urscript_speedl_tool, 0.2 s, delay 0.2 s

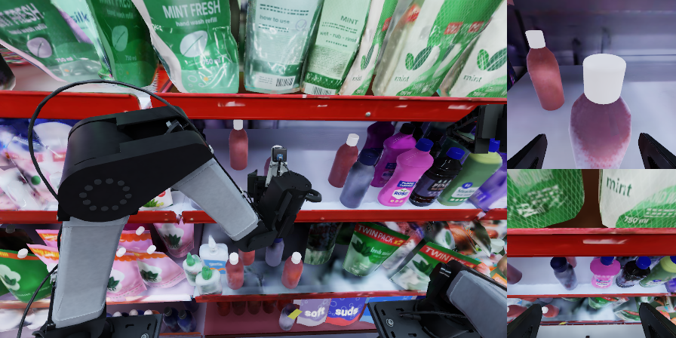R 390 181 329, -2 54 84, 100 -1 3, 92. L 64 385 440, 3 15 99, 100 -1 -2, 86. Camera 831, 2 64 77, 100 -3 0

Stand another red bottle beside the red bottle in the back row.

speedl(in_tool([0.000, 0.000, 0.000, 0.00, 0.00, 0.00]), a=5) # right
rq_move(0) # right
speedl(in_tool([-0.006, -0.001, -0.002, -0.01, 0.00, 0.01]), a=5) # left
rq_move(18) # left
